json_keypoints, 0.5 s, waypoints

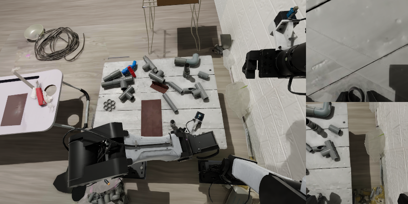R 273 -254 306, 45 1 -89, 0 -100 -1, 95. L 143 -79 14, 44 -20 -88, -43 -90 -1, 26. Camera 0 0 700, 39 12 -91, 5 -99 -11
{"right": {"points": [218.6, -255.0, 412.5, 273.3, -196.6, 306.2, 272.7, -311.2, 304.8]}, "left": {"points": [89.9, -55.5, 119.5, 132.7, -99.9, 14.0, 152.5, -58.3, 14.6]}}

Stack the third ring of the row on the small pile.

{"right": {"points": [218.6, -254.8, 412.5, 273.3, -196.4, 306.2, 272.8, -311.0, 304.8]}, "left": {"points": [90.0, -55.5, 119.6, 135.4, -94.3, 14.1, 149.9, -63.9, 14.6]}}
